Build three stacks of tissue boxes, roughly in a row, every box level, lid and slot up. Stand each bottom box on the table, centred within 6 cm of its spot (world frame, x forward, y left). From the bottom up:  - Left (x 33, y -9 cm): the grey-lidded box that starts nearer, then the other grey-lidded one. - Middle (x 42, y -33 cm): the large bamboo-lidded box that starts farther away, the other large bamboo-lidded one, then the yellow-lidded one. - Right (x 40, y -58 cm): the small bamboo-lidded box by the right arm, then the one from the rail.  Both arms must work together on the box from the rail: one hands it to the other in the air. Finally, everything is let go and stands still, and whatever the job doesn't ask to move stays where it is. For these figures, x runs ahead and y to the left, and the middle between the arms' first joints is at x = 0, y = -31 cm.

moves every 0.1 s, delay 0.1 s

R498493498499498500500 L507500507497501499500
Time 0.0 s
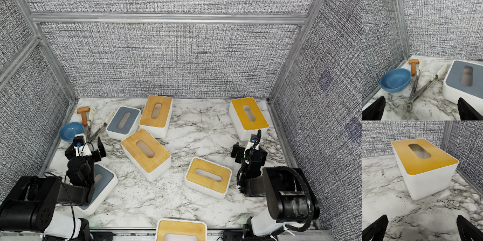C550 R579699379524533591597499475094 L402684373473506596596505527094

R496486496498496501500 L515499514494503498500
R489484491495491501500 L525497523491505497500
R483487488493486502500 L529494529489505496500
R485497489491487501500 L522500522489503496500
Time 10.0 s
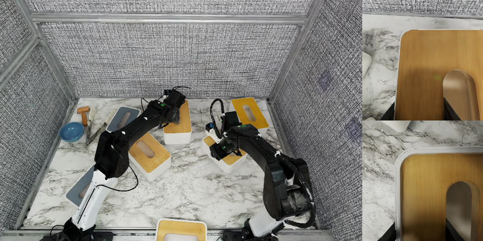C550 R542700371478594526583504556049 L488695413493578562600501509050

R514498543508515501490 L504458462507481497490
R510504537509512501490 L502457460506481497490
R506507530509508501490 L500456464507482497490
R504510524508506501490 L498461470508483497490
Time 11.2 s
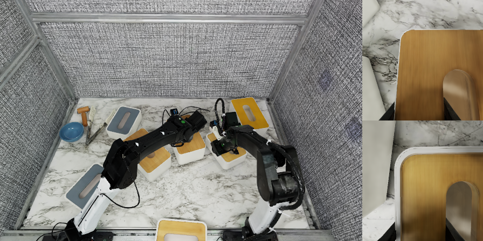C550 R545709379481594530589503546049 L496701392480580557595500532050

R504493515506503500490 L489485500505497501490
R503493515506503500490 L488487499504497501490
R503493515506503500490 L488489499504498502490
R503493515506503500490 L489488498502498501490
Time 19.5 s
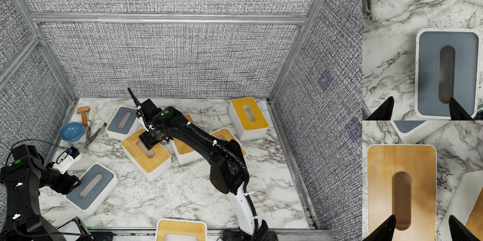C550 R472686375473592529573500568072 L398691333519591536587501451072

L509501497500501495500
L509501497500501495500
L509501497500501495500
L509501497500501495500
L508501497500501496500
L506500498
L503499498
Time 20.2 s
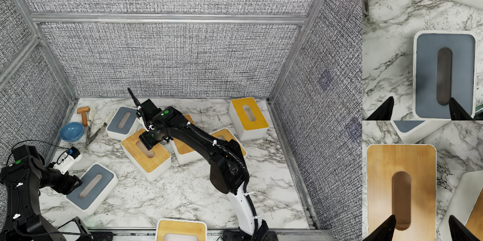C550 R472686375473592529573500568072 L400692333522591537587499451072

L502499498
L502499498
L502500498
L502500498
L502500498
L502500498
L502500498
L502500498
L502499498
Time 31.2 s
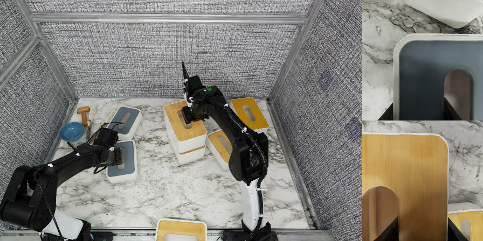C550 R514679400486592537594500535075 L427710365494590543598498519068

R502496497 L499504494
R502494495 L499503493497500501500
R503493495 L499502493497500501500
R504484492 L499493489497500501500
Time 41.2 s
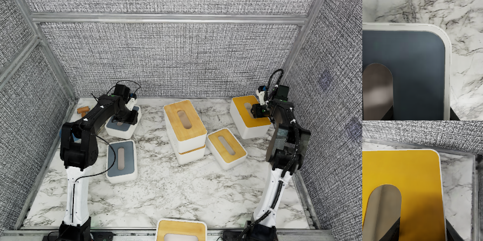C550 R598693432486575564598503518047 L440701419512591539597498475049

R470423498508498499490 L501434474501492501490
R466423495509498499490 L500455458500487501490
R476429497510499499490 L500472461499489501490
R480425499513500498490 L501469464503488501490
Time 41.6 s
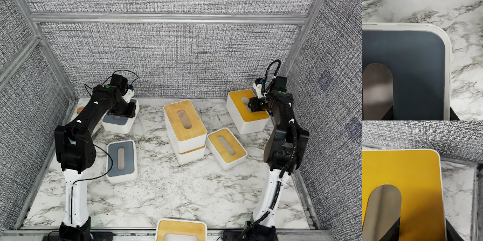C550 R589685430483576562597504522047 L440691409510594534598497482049

R488432501513501498490 L499465484508490500490
R482431499513501498490 L499466475508488501490
R475426498513500499490 L500464472510487501490
R477430499513500499490 L501466479510490501490
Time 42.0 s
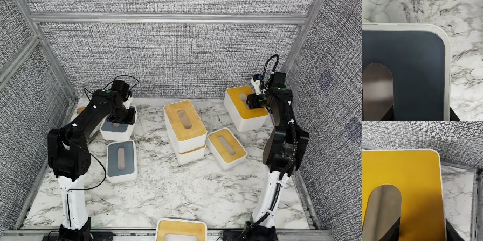C550 R585679429483576563597503523047 L440690399505594533600498491049

R474425498515500499490 L502466477510489500490
R481431498514501499490 L500467487511490500490
R477430496514501499490 L499472475509488501490
R472428494514500499490 L500471469509488501490
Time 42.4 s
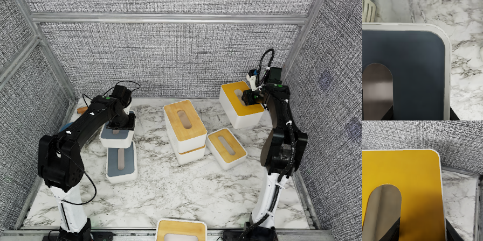C550 R579672429481574565597502525047 L442688391502594534600498498049

R467425492514500500490 L502471463509487501490
R474430494514500500490 L501471476509489500490
R482434495514501500490 L498472488509491500490
R481435493514502500490 L497479485508490501490
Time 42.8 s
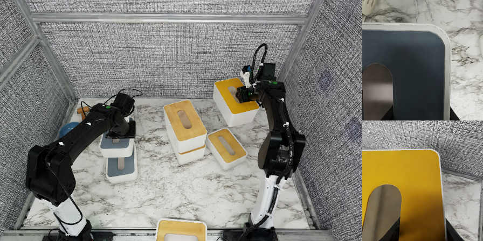C550 R569665427479572566596502529047 L445685380500593536600498505049

R473433490513501500490 L497486473507489502490
R465428487514501500490 L498487464507488502490
R469431490514500501490 L499481477508491501490
R481437492514501501490 L496479492509492500490
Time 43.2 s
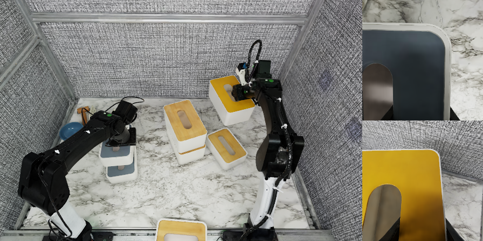C550 R561660424478572566595501531047 L446687370496594535599499512049

R483438491513502501490 L495488499508493501490
R478438488513503501490 L494498496507494501490
R468434484513502502490 L495504493507494501490
R471435486514501502490 L496495497508496501490
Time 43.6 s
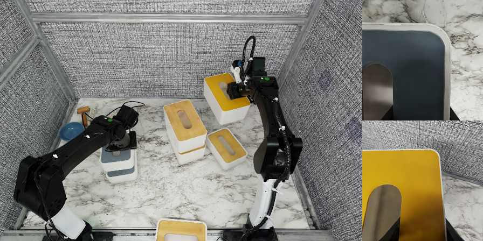C550 R556656422478572566595501531047 L444691367494594534599500517049

R481439490514501502490 L499486503509497500490
R483439489514503502490 L499485508510497500490
R477439486513503503490 L498490508510498500490
R467436482513502503490 L497496505509498501490
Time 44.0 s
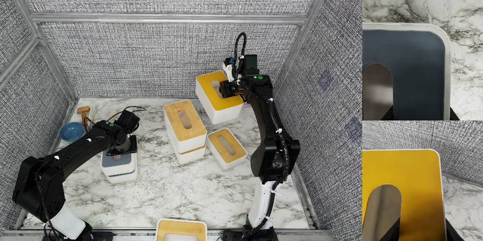C550 R549652420477571566595500532047 L445694367494594535598499518049

R470437484514501503490 L497493505508498501490
R482440487514502503490 L498486507508498501490
R485442486513504504490 L498483507508498501490
R479441484513504504490 L497483506507498501490
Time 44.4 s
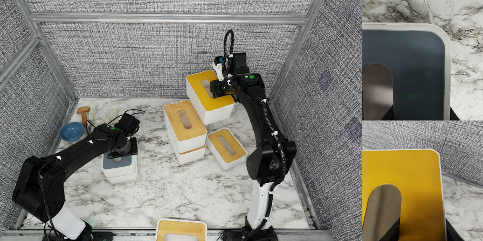C550 R539648417475571566594501535047 L445696366494593535598499519049

R469439481513503504490 L497483505507498501490
R471441482513501504490 L497483505507499501490
R470443480512502505490 L497483505507499502490
R472447480511503505490 L497483505507499502490
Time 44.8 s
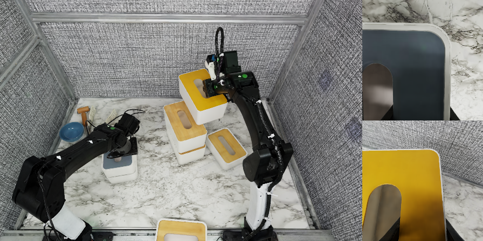C550 R527643412473570566593501538047 L445696367495593536598499519049

R471450480510504505490 L497483505507499502490
R468461480508504504490 L497484504507499501490
R465474480506503504490 L497484504507499501490
R478481486505504503490 L497483504506499501490
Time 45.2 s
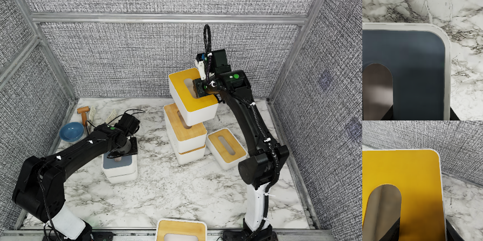C550 R517640407472570566592501539047 L445696367494593536598499519049

R489492491504505502490 L497483504506499501490
R497496495503505502490 L497482505507499501490
R500491498505505502490 L497482505507499501490
R500481500508505504490 L497482505507499501490
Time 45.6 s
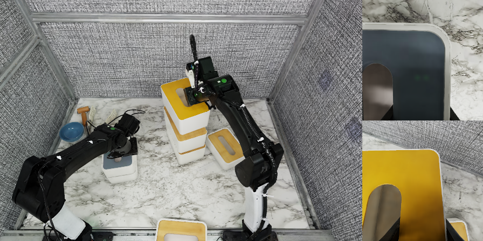C550 R513650403475577559592500539047 L445697367494593536598499519049

R500476502510504505490 L497482504507499501490
R499476502510504505490 L497482504506499501490
R499473502511503504490 L498484504506499501490
R500475501509503504490 L498487504505499502490
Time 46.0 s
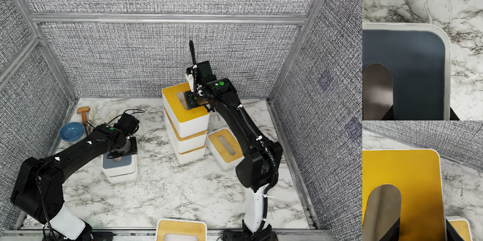C550 R513653404476577559593501537047 L445695367494593537598498519049

R500478500508503503490 L498487504505499502490
R500480499507503502490 L498487504505499501490
R501483499507503502490 L498488504504499501490
R501485498506502501490 L499488503504499501490
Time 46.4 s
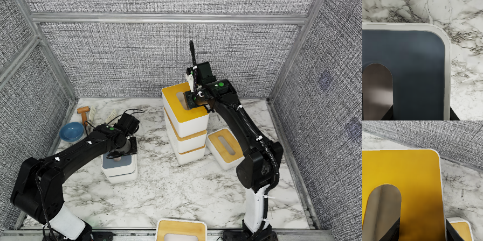C550 R513654404475576560593501537047 L444695367494592538598499519049

R501485498506502501490 L498488504504499501490
R501485498505502501490 L498488504504499501490
R501484498505502501490 L498488503504499501490
R502484497505502501490 L499488503504499501490
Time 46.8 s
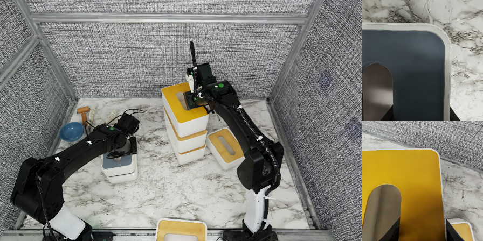C550 R513654404475576560593502537047 L444695367494592538598499519049

R502484497505502500490 L498488503504499501490
R502484497505502500490 L498488504504499501490
R502484497505502500490 L499488504504499501490
R502484497505502500490 L499488504504499501490
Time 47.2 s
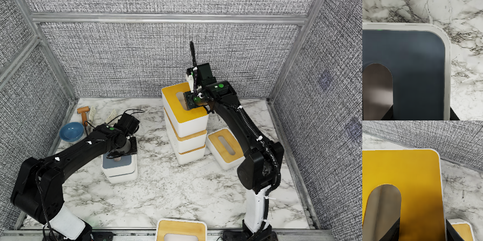C550 R513654404475575561593502537047 L444695367494592538598499519049

R502484497505502500490 L498488504504499501490
R502484497504502500490 L498488504504499501490
R502484497504502500490 L498488504504499501490
R502484497504502500490 L498488503504499501490
R502484497504502500490 L498488504504499501490
R502484497504502500490 L499488503504499501490
R502484497504502500490 L499488503504499500490
R503485498504502501490 L499488503504499500490
R502486499503501502490 L500488503504499500490
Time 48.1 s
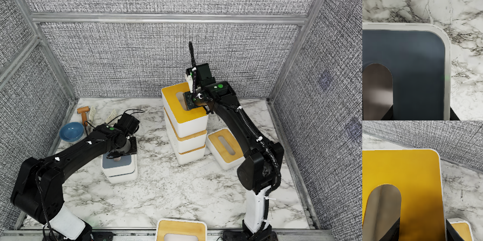C550 R513653404477576561593500536047 L444695367493592538598499519049

R501487500504501502490 L500488503504499500490
R499487501504500503490 L500489503504499500490
R499487501504500503490 L500489503504499500490
R498487501504500503490 L500489503504499500490
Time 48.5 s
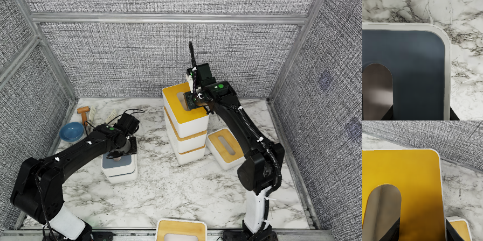C550 R513653403478576561594499535047 L444695367493592538598499519049

R498487501504500503490 L500489503504499500490
R499492499504500503490 L500493503504499500490
R500497497504501503490 L500499503503500500490
R501501496504501503490 L499506503
R500504496503501503490 L499512502
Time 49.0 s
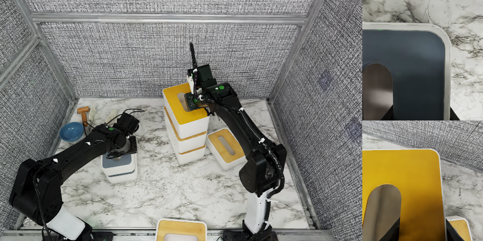C550 R514654402478575563594499534047 L444694368493591541598498520049

R498503499502501502531 L499511500500500501521
R498502501502501502531 L499508500500500501521
R496500503501500501523 L499504501501500501517
R496501502 L499504499
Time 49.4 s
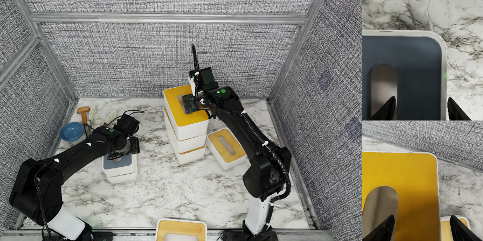C550 R515653401478573564594500533076 L444695368493590542598498520068

R496500502 L499503497
R496498502 L500502496
R498491497 L501493492
R500485492 L501483489
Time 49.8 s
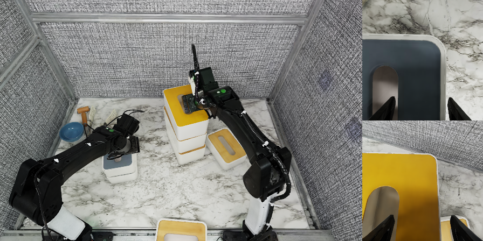C550 R515652401478573565594500533076 L444694369492590543598499520068

R503475483 L503468483
R506465475 L504456478498502500500
R509460468500498501500 L506465469498507501500
R511461464 L507480461497513502500
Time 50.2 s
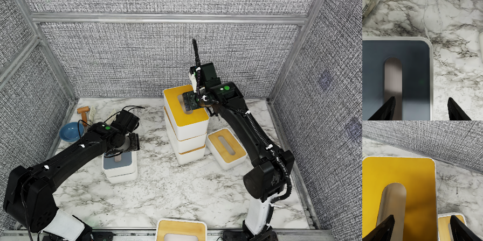C550 R516642396477572566594500534076 L447681365496588547598496517068

R510473469498497500500 L505496462495513503500
R507488466496492499500 L507508462494516504500
R506501462495487498500 L509514463495518504500
R505508463494486498500 L510515466495518504500
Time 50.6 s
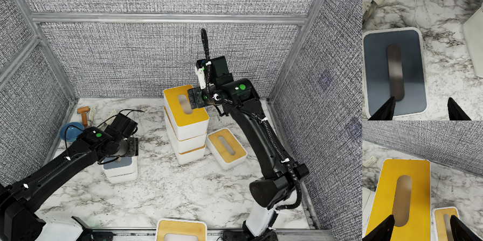C550 R520633386474571566593500537076 L450677355501587549600497503068

R503513462495481498500 L512513465496520502500
R501518463495478499500 L515511465498522501500
R500522472495481499500 L513513470497519501500
R499521472497479500495 L515511470498520501500
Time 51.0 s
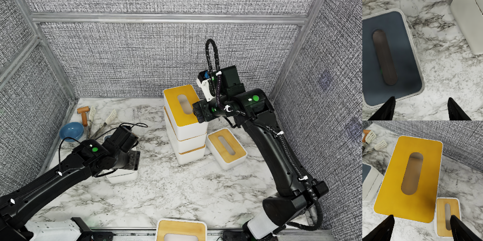C550 R523636372466574558586499551076 L453678344509587548599499484068

R497520469497477500495 L518511469498522500500
R497518474498480500500 L515513471498519501500
R497515472499478501500 L516511469498520500500
R498519468498476501500 L517511468499521500500
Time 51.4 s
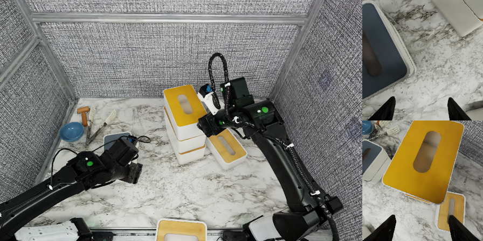C550 R524640363458576550576499565072 L457678336518586548594499467068

R498519473497479500500 L515512472498519500500
R498520470497478500500 L516511470498520500500
R498522466497476500500 L517511468499521500500
R500523469496480500500 L516511471498519500500
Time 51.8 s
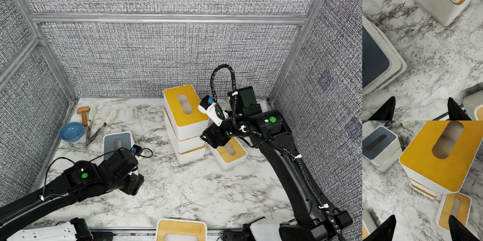C550 R525645354451577542563498578072 L462679327528585545586499449068

R501522466496478500494 L515511469498520500500
R500522463496476500494 L516510469498521500500
R500522467495479500500 L515511471498519500500
R500524464494478500500 L516511469498520500500
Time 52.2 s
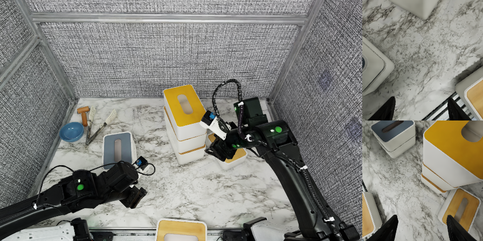C550 R527650344447578532548497588067 L466680318537584540574499433068

R501524461495477501500 L517510467499521500500
R501523465494480501500 L515510470499519500500
R499526464494480501500 L515510468499520500500
R497530465495479501500 L516510467499521499500
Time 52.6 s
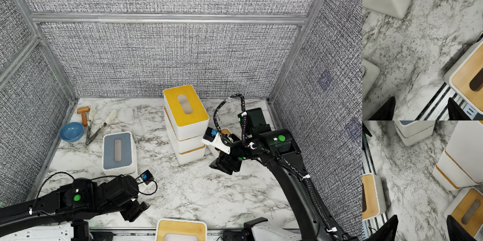C550 R529656335444580522532497595067 L470680310545583534561500421068

R497529471494483501500 L514510471498518500500
R494526479495487502500 L516509467498520500500
R491523488496491503500 L518509463499522499500
R491518492496494504500 L521510456499527499500
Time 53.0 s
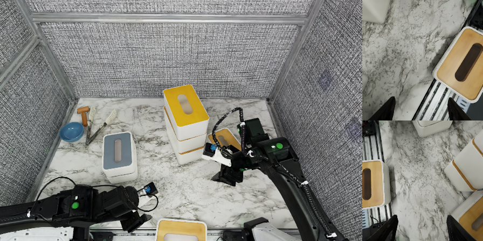C550 R530665329444582513521498598067 L475681300552581525544500410068

R491510496497495504500 L521511455499528499500
R492502498497496505500 L522509456499528498500
R492501498497496505500 L522511458498526499500
R492502496496497504500 L516511468498520500500
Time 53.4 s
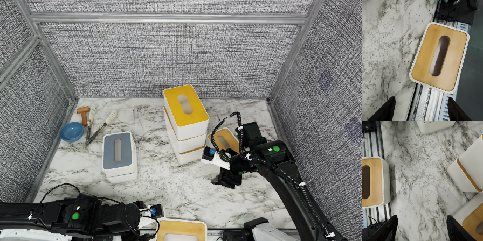C550 R529667329444582513519498598067 L481682287560580511518500402068

R493502497496497504500 L515513473498517500500
R493502496496497504500 L513514475498516500500
R494503496496498504500 L513516476498515500500
R494503496496498504500 L511515478498514500500
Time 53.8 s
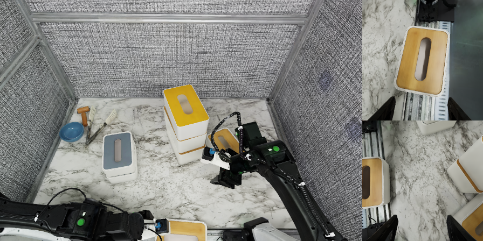C550 R529666329444582513519497598067 L484683281561579503505500400068

R494503496495498504500 L508512483498510500500
R494503496495498504500 L507512486498508501500
R494504496495498504500 L506514489498506501500
R494504496495498504500 L506517490498506502500
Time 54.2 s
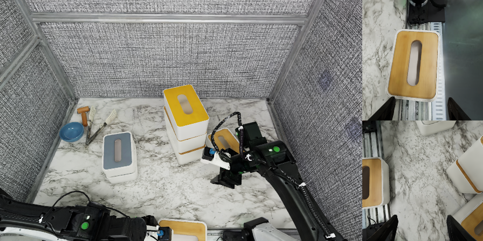C550 R529666329444581514519497598067 L487685279563578500500500400068

R494504496495498504500 L505518490498506502500
R494504496495498504500 L505517490498506502500
R494504495494498503500 L505516490498506502500
R495503496495498503500 L503514491498505502500
